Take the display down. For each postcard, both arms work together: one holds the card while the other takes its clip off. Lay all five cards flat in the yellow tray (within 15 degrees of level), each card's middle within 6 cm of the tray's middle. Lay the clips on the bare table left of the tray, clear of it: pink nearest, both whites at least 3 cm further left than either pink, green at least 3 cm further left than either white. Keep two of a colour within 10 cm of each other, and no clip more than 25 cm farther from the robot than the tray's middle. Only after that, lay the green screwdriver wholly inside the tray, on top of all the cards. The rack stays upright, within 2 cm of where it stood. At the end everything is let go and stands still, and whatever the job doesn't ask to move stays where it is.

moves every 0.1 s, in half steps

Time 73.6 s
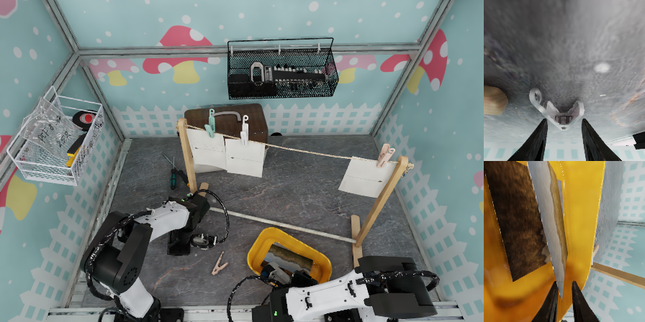C553 R549717307530566569533425558018 L445732331466594495511499401044

R485446458492512509500 L500482500500500500508
R493454468487518515500 L500464500
R495462491475528537500 L508434504504504495500
R489468506467532556500 L515408513509508488500
R474466522461534576500 L534380521516516475500
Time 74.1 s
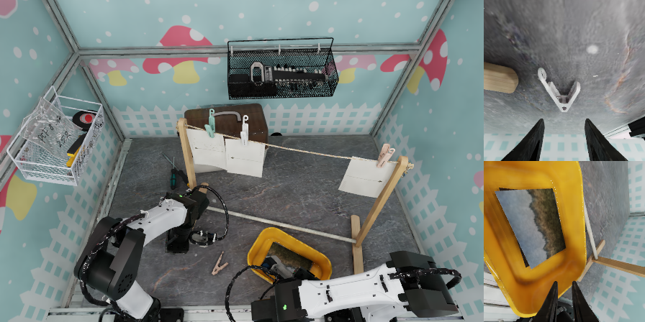C553 R547707306522577560555439558018 L445724332467594497510500400049

R453468527457530592500 L549368520517526466500
R432466530462516601506 L558364516518534461506
R419462533468504609506 L563368512519538460506
R407454540482486610509 L563374506519542460508
R393440545496474615506 L566376507522544460505
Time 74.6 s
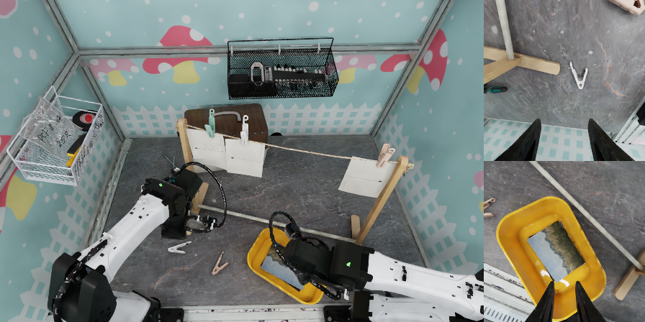C553 R543699315479587545586494551027 L453699338488598515494515401057

R379420554517456613509 L566378507525544463507
R373402561537444613507 L566378507527544463505
R372382564560434603510 L565380508530544464507
R377362563578428594507 L564380511531544465505
R386344556596424580509 L564380511533544467506
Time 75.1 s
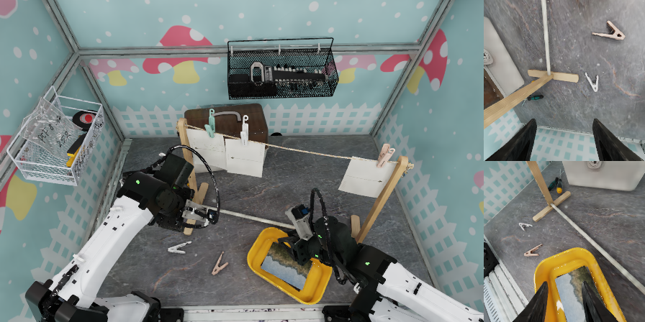C553 R531693328432555548568526568042 L462678340510595530477532408068

R400332550609424572506 L567378511535544467500
R416328542621426561500 L566378510535544467506
R429330533630430553500 L563376506538542468505
R443334521635434547500 L565374508539542469507
R455340510638440540500 L565374508541542471505
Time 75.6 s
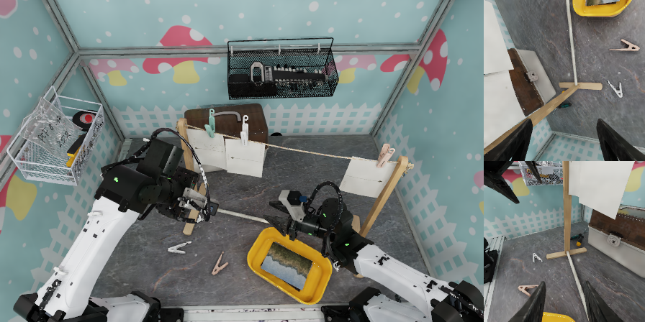C553 R520679342409513538538498592046 L471658343531585543465552422077

R469354499628448534500 L566372510542542470506
R475358491620456531500 L567376511541542471500
R491374505599466527500 L569382517538538468500
R504404525576474519500 L572382520537536466500
R516432546554482514500 L571382523532530463500
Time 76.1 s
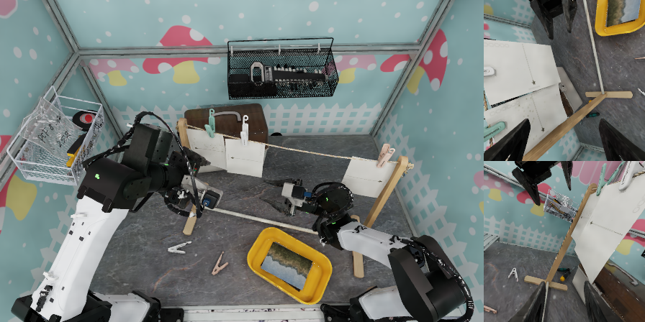C553 R517666352403488522526459587046 L479641346550572549461569439082

R516452553539484510500 L571382523528526461500
R490456533529484508500 L571388526520522457500
R464458515522486506500 L568396526513518455500
R455458510519486505496 L567406527499512450500
R451462518515488503500 L563414529489508447500
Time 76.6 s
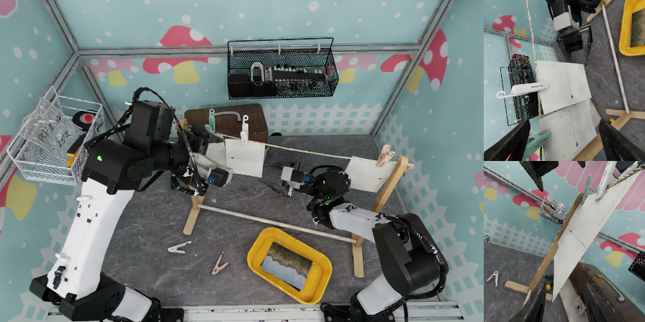C553 R515660362403482517524451584044 L490627352566559546471577443082

R472474542511492501490 L559422527481504446500
R491480553508494501492 L556432523477504447500
R503482556508494501489 L549440517477502452500
R508484552508494501493 L545444516477502454500
R508484542508492501492 L544454517486500465500
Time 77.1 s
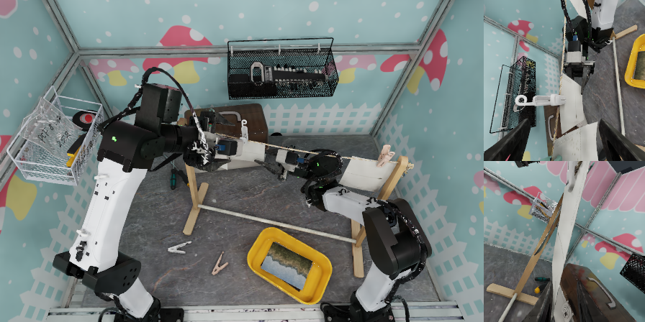C553 R513657375403482518525450583028 L497624358576552539489569428082

R505486529508490501495 L540462519493498475500
R500490510507490499500 L542476521502494486500
R499494498507490499500 L541480524508492494500
R498496491507490499500 L538482523512492499500
R498494491508490501500 L531482529514490499500
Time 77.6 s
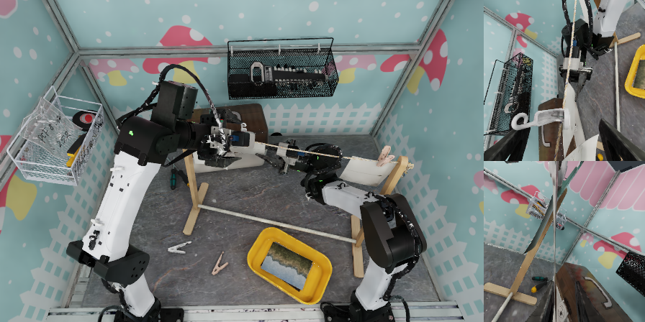C553 R513656378403482517524450583025 L503627362574554539493564423082

R498492491508492501500 L518478524513492497500
R499492493508492501500 L514470515513496495500
R499492493508492501500 L513464510515498491500
R499492493508492501500 L514464505514500489500
R499492493508492501500 L514464502513502490500
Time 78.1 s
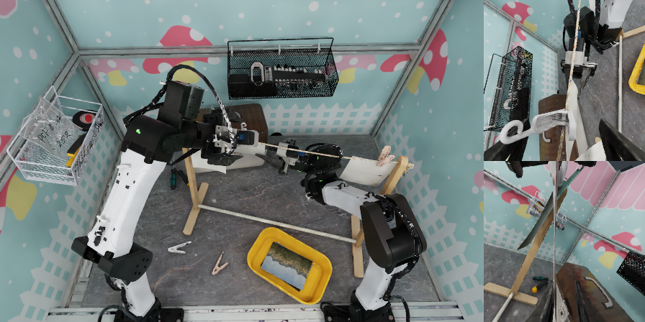C553 R513656378403482517524451584025 L503629365571556542494564423082

R499492493510492503500 L514460499514502489500
R499492493510492503500 L514458499514504489500
R499492493510494503500 L514460499514504489500
R499492493508494501500 L514460499513504487500
R499490493511496501500 L514460499513504487500
R499490493511496501500 L514460499513504487500
R501490494510496503500 L514460499514504489500
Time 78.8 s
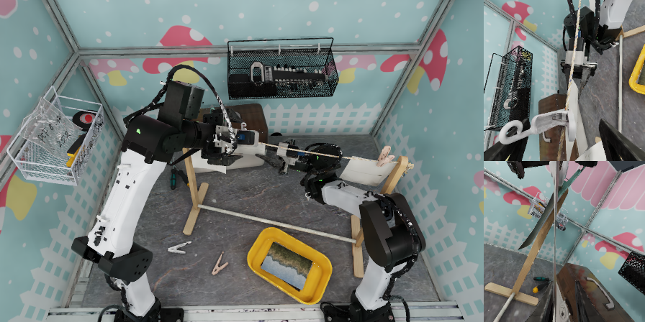C553 R513656378403482516523451584025 L503628365571556542495564423082

R501490494511496501500 L514460499514504489500
R501490494511496501500 L513462497513504490500
R499490493510496503500 L513464497511504489500
R499490493510496503500 L513464497511504489500
R501490494510496503500 L513464497511504489500
R499492493508496501500 L512466496513504490500
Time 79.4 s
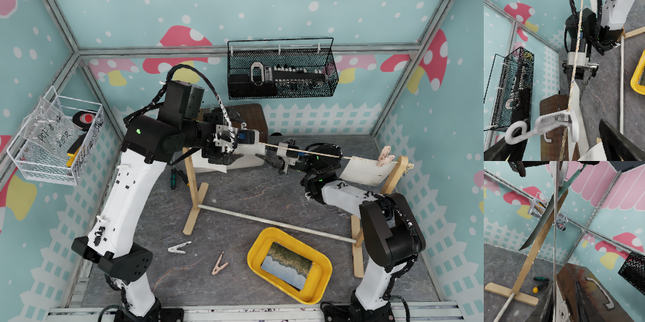C553 R513656378403482516523451584025 L503628365571555543495565424082

R501490494511496501500 L512466496511504491500
R501492494508496501500 L512466496511504491500
R499490493508496501500 L512466496511504491500
R499490493510496500500 L510470497511504491500
R501492494508496501500 L510472497508504491500
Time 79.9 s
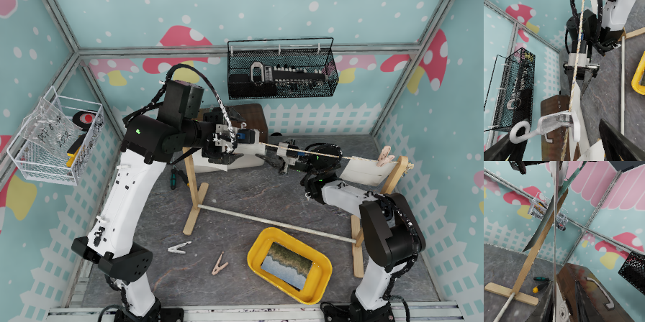C553 R513656378403482516523451584025 L503627365572555543495565424082

R501490494511496501500 L510472497508504491500
R499490493511496501500 L510472497508504491500
R499490493511496501500 L510470497508504491500
R501490494511496501500 L513470495507502492500
R501490494511496501500 L517470492506502495500
R499490493511496501500 L518478491503502498500
R499490493511496501500 L515490493498500501500
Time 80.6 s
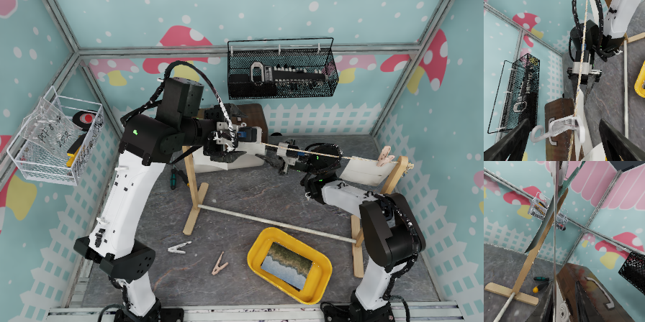C553 R513657378403482516523451584025 L505623364574552544496568427082

R499490493511496501500 L510502497494498502500
R499490493511496501500 L508502497492498503500
R499490493511496501500 L506504495495498504500
R499490496510496503500 L506502495
R500494497508498501500 L504508495
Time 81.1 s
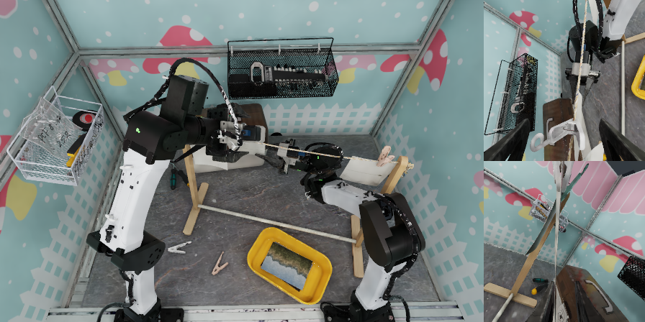C553 R513655377403481514522449583025 L506623363573554543495566425082

L503504498
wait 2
L503496500
L504494499
L502494499
L502494499
L503494500
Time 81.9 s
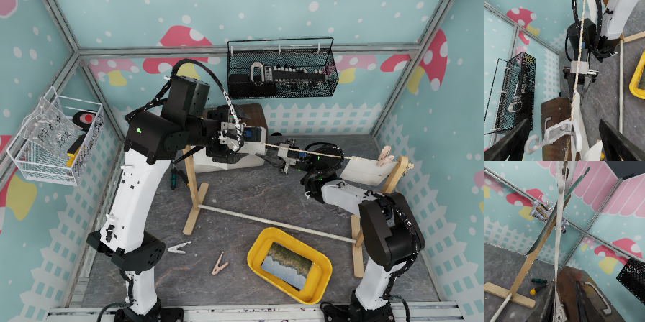C553 R513655377403481513522447582025 L506624363572555542495565424082

L503494500
L503494500
L503494500
L503494500
L503494500
L501494502
L501496502
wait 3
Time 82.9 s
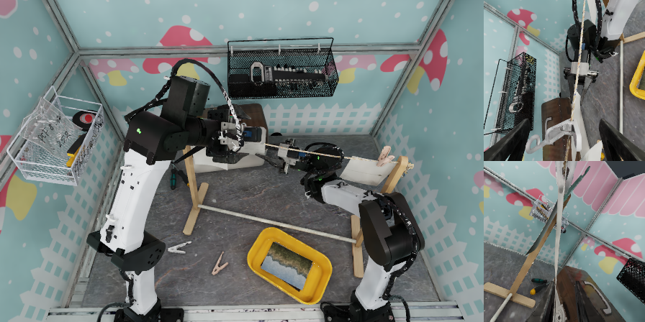C553 R513655377403481513522447582025 L506623363572555543495565424082

hold
L501496502
L501492502
L500492500
L500492500
L500492500
R501500502498500501492 L496502495502500499481
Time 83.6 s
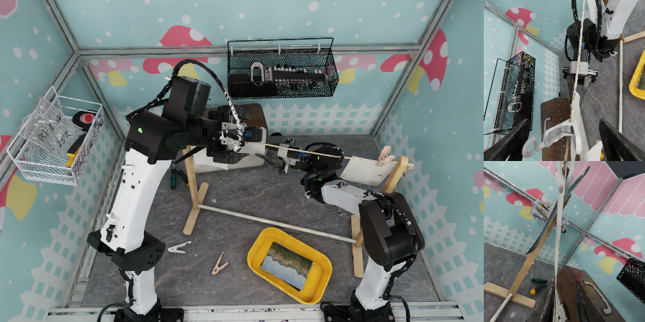C553 R513655377403481513522447582023 L507624363572556542495564424078

R503500500500500500492 L493510488502500499481
R501500502500500500487 L493504488502500499472
R500498500500498500491 L495478491508500494482
R499498498498498501488 L496468495511500494473
R499498498498498501493 L498478494506500495482
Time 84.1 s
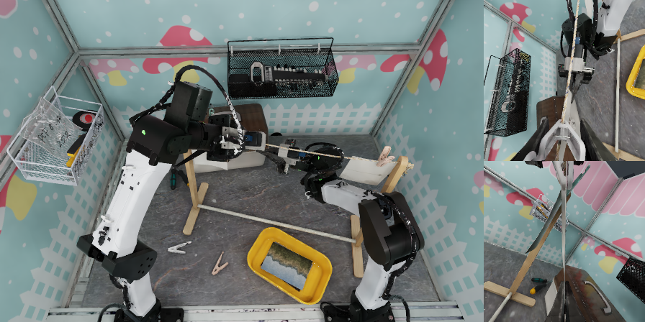C553 R513656377403481513521447582002 L506628363571557541495563422034

L495480491505500496476
R500492500 L495482491505502496484
R500494500 L495482491505502496489
R500494503 L494484489505502496494
R500494503 L494484489505502496494
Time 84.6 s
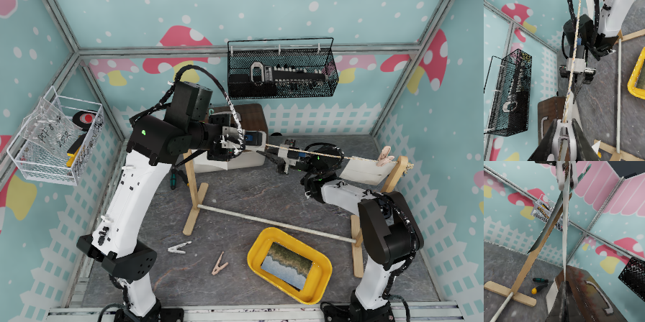C553 R513656377403481512521447582001 L506628363571557542495564423018

R500492503 L495484491503502498494
R500492503 L493478485504504495504
R500492503 L492474481504504495500
R501496504 L491466472503508490500
R501500507 L490456462502512486500
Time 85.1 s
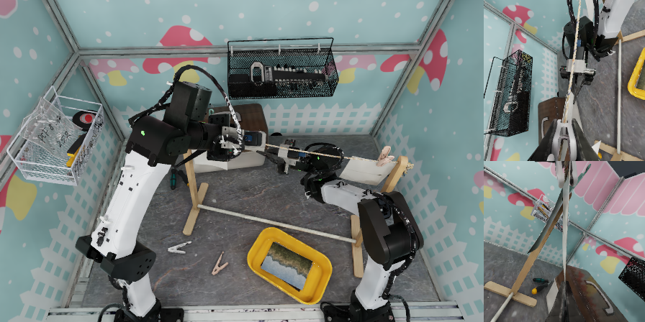C553 R513656377403481512520447582001 L507627362572556542495564423018

R502506509 L489444453502516483500
R501514512 L487436444502518480500
R501520512 L486442450504516482500
R502522509 L488458456500514487500
R501520504 L490472467500510490500
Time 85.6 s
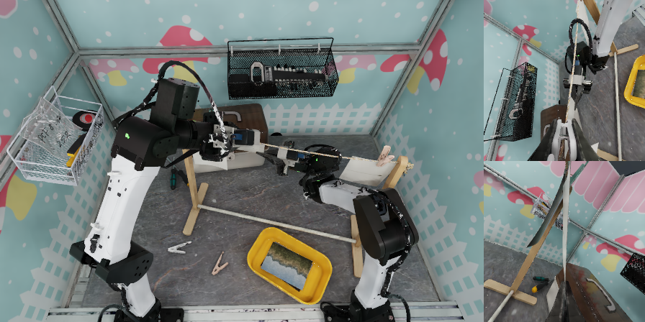C553 R513660379403481512521447583001 L506619357579549537495565424018

R504520502 L493480475499508493500
R503516500 L495488484499504496500
R503514500 L495488487
R502512499 L493490488
R503512500 L493490488
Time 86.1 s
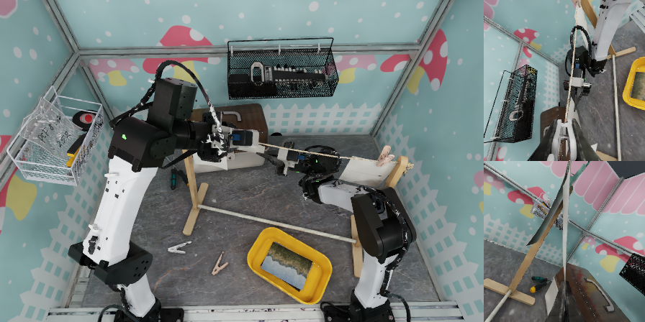C553 R513660379403480512521446581001 L506619356580548536495565424018

R503512500 L493490488
R503512500 L493486488
R502514499 L493484488
R502514499 L493484488
R500514500 L493484488
R501512502 L493484488
R500512500 L493484488
R500512500 L493484488
R501512502 L493484488
R501512502 L494486489
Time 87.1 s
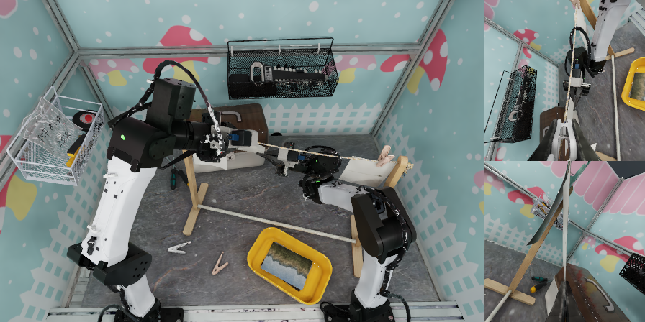C553 R513660379403480512521446581001 L505618355580548535495565424018

R501512502 L497490492
R500512500 L498496497
R500512500
R501512502
R501510502
R501510502
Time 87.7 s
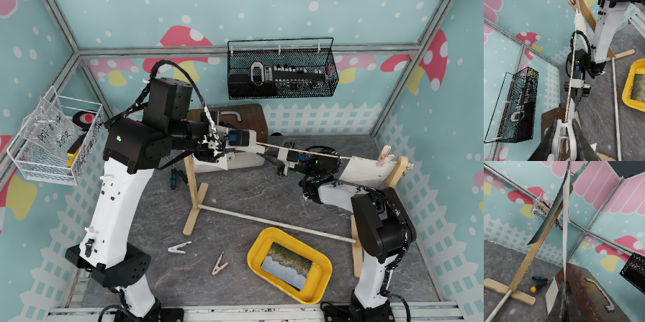C553 R513660379403480512521446582001 L505617354581546535495565425018

R500510500
R500510500
R501510502
R501510502
R501510502
R510510497497510502500 L494516495491496505500
R518512491499518508500 L486530485483492508500
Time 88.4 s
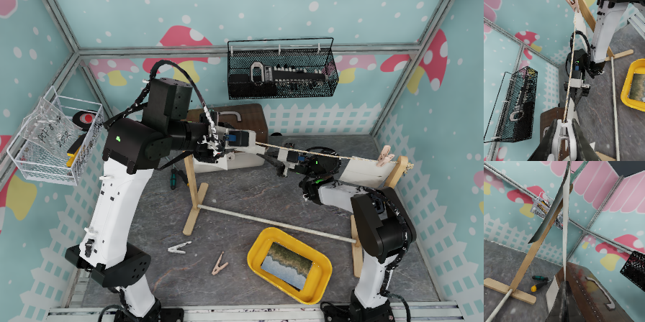C553 R514663378403480514523448582001 L505617354581548535495564423018

R519510482501530512500 L467562470470484516500
R519488475508538517500 L450590458460476526500
R513468465514542517500 L429620449453466537500
R508456455519542518500 L418638447452462545500
R504462446518542514500 L411656450454460551500
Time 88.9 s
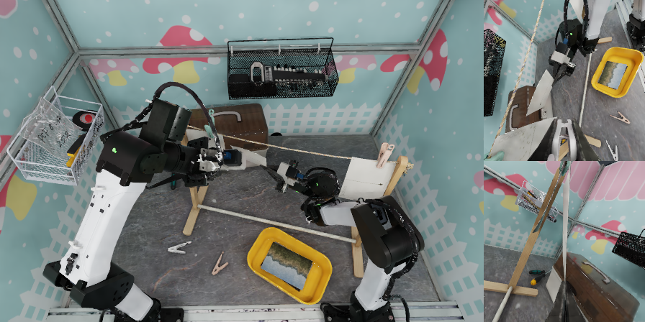C553 R516669374408477533540454579001 L495633345568566531498544410018

R509472443513544510500 L409660455457462556500
R514480446502542506500 L407662456463466557500
R519484452492540506500 L407660456467470559500
R529502459468538507500 L404656455471474561500
R535526460443536509500 L404652455475478562500
